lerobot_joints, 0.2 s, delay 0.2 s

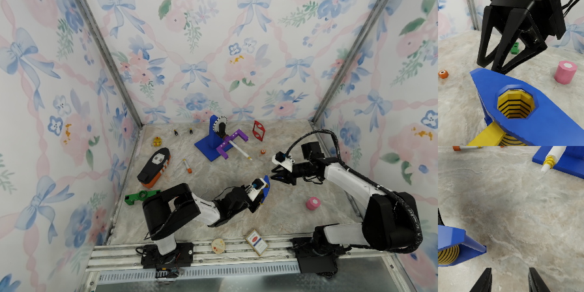R joints 5 77 47 -35 -45 -52, 274 -159 139, 23 74 -64, 93 -35 -7, 33. L joints -65 99 32 51 -6 -2, 201 -92 127, 49 -83 -26, -86 -51 3, 29. Camera -123 113 859, 62 -3 -78, -5 -100 1
{"right_j1.pos": 5.1, "right_j2.pos": 77.4, "right_j3.pos": 47.0, "right_j4.pos": -34.8, "right_j5.pos": -45.1, "right_j6.pos": -52.0, "right_grip.pos": 35, "left_j1.pos": -64.7, "left_j2.pos": 98.5, "left_j3.pos": 32.0, "left_j4.pos": 51.1, "left_j5.pos": -5.8, "left_j6.pos": -1.6, "left_grip.pos": 31}

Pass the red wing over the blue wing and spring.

{"right_j1.pos": 1.8, "right_j2.pos": 84.7, "right_j3.pos": 52.7, "right_j4.pos": -27.3, "right_j5.pos": -42.5, "right_j6.pos": -46.5, "right_grip.pos": 36, "left_j1.pos": -58.9, "left_j2.pos": 100.5, "left_j3.pos": 34.2, "left_j4.pos": 50.7, "left_j5.pos": 3.5, "left_j6.pos": 1.3, "left_grip.pos": 0}
